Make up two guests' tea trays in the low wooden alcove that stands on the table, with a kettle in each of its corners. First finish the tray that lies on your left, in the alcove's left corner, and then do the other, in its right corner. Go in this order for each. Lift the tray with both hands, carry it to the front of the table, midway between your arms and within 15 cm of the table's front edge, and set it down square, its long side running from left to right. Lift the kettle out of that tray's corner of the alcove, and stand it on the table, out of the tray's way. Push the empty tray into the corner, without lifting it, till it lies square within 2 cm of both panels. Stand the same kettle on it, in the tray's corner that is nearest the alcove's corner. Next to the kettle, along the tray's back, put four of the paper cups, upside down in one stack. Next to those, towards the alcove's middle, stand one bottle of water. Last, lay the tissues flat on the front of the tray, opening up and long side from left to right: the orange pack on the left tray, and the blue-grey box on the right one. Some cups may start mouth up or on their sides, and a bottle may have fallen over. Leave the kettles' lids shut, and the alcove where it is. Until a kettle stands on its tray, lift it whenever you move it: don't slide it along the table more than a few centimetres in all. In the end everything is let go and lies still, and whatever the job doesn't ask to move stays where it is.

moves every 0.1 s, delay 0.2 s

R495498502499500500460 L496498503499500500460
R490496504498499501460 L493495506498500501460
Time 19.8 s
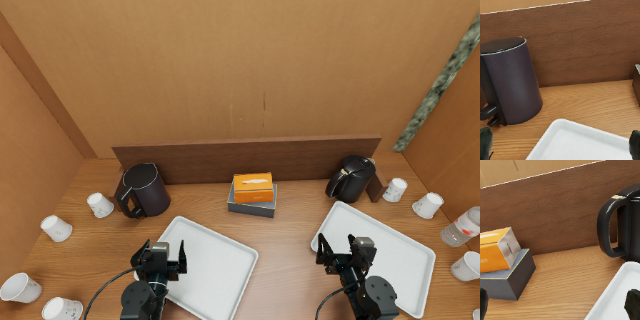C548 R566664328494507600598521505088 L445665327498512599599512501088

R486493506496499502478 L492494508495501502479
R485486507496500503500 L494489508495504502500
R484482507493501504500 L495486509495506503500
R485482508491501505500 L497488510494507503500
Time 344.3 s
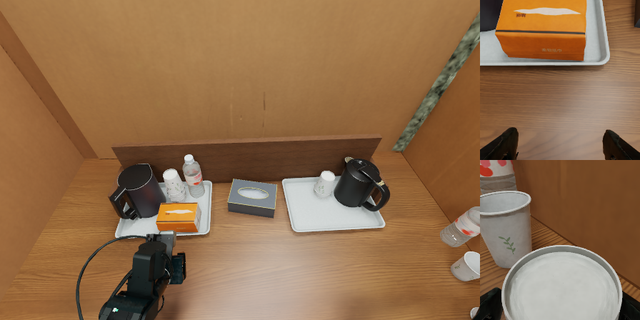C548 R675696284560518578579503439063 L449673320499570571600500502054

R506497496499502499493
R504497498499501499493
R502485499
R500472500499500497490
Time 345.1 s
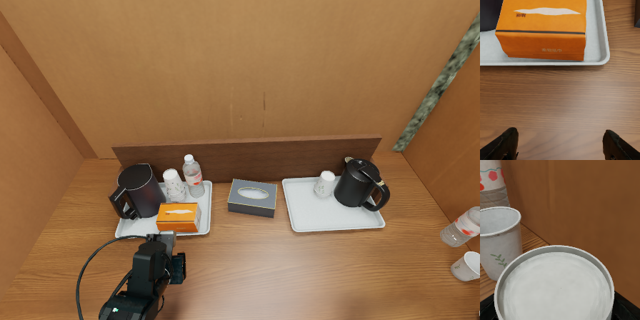C548 R678687282563519575576501436059 L449673320499570571600500502054

R467483531501499503490
R467485530501500504490
R468487529501501504490
R469488528501501504490
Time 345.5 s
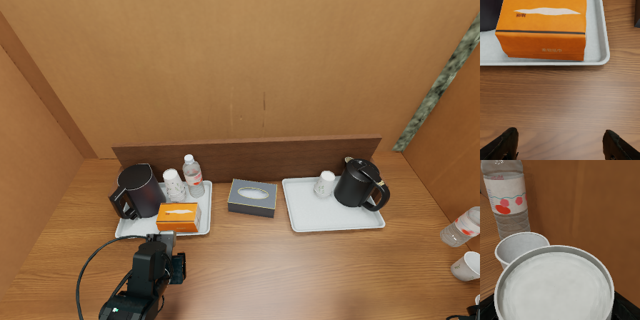C548 R669679291562519576578500437059 L449673320499570571600500502054

R469490527502502505490
R469490527502502504490
R470491527502502504490
R470492526501503505490
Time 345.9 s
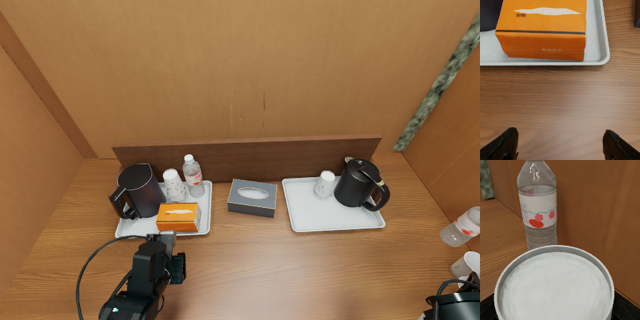C548 R661674300562519576578501437059 L449673320499570571600500502054

R471491525501503505490
R473489524501504503490
R474489523501504503490
R475491523501504504490
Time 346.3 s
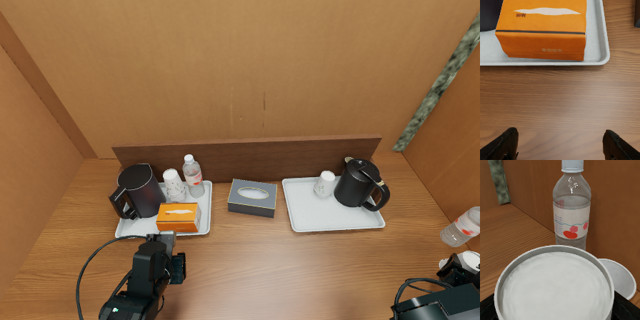C548 R651668312561520577578503438059 L449673320499570571600500502054

R478486523502505502490
R480482524502505501490
R482478524503505501490
R485470525504506499490
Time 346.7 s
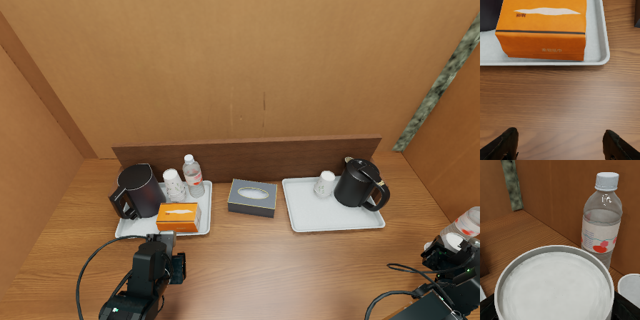C548 R642663322560521577578505438059 L449673320499570571600500502054

R487465526505506498490
R487465525505506498490
R486469524504506500490
R486471524504506500490
